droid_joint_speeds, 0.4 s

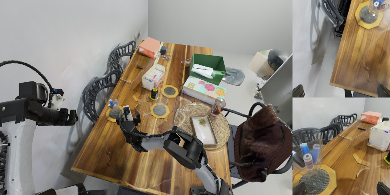R joints 57 129 78 41 47 7, 412 105 137, 98 16 -12, 17 -99 1, 92. L joints 13 78 98 -85 6 12, 274 353 303, 44 -1 -90, -2 -100 0, 93. Camera -58 12 825, 64 -3 -76, -4 -100 0

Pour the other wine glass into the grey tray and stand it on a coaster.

[0.06, 0.21, 0.37, -0.07, -0.14, -0.04, 0.00, 0.00, 0.00, 0.00, 0.00, 0.00, 0.00, 0.00]
